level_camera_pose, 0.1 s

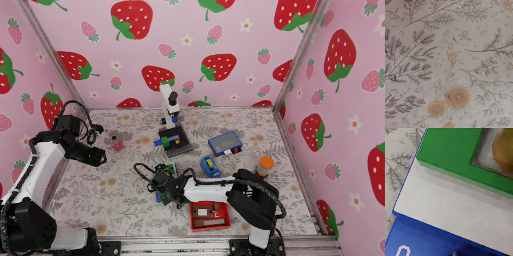R -108 840 359, -28 85 43, 82 -1 57, 10. L -388 706 437, 12 94 32, 94 0 -33, 68. Camera 884, 0 77 64, 100 1 0
R473710340472585543582499557010 L403677359512594532594500467068

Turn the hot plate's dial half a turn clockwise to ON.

R473710341490583555598500518003
